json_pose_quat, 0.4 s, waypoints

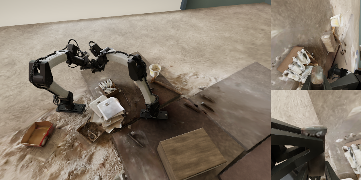R 240 167 199, 15 59 -79, 24 -80 -55, 25. L 281 180 205, 31 -76 -57, -4 -61 79, 15. Camera -529 -233 887, 65 6 -75, 10 -99 0
{"right": {"position": [0.240, 0.167, 0.199], "rotation": [0.304, -0.942, -0.093, -0.108], "gripper": 0.025}, "left": {"position": [0.281, 0.180, 0.205], "rotation": [0.440, 0.884, 0.049, 0.149], "gripper": 0.015}}

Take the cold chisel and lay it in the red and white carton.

{"right": {"position": [0.240, 0.168, 0.200], "rotation": [0.307, -0.941, -0.097, -0.108], "gripper": 0.038}, "left": {"position": [0.279, 0.180, 0.205], "rotation": [0.442, 0.884, 0.049, 0.144], "gripper": 0.000}}
